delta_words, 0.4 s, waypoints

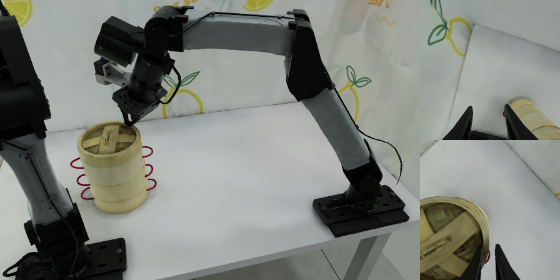R -172 413 619, -39 89 24, 52 0 85, 19. L -421 372 629, -18 94 29, 85 0 53, 45. Camera 595, 0 60 80, 100 0 0

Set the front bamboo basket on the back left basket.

R right 48 up 72 away 11 tipaway 4 tipleft 11 open 1 L right 0 tipaway 0 open 1
